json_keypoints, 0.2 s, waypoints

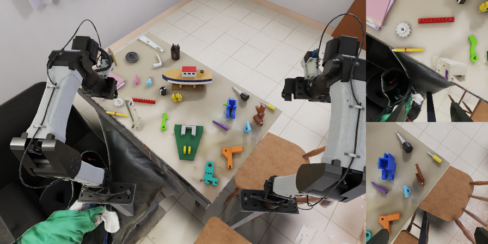R 276 -352 305, 45 0 -89, -1 -100 0, 92. L 290 297 253, 33 -7 -94, -14 -99 2, 49. Camera -189 0 857, 53 3 -85, 5 -100 -1
{"right": {"points": [221.5, -351.3, 412.4, 276.4, -295.6, 305.4, 275.5, -407.8, 305.5]}, "left": {"points": [250.0, 305.2, 365.4, 284.9, 262.8, 253.3, 294.8, 330.8, 251.8]}}

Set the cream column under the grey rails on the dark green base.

{"left": {"points": [259.2, 279.7, 342.9, 287.4, 238.5, 228.5, 299.3, 305.9, 227.7]}}
